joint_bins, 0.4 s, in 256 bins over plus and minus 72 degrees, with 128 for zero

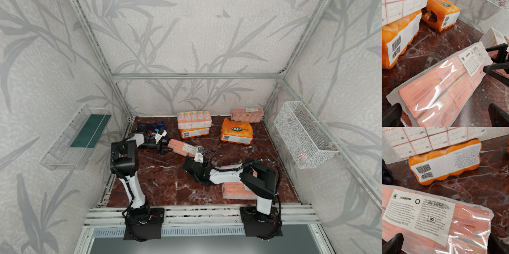R joints 64 109 57 9 54 50, 309 27 105, 91 5 -41, -4 -98 -21, 92. L joints 7 115 72 -43 71 62, 378 191 117, 14 -93 -33, -88 -27 39, 93. Camera -116 57 901, 64 0 -77, -1 -100 -1

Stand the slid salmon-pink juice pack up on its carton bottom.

128 128 128 127 130 129 251 128 127 127 131 128 126 255
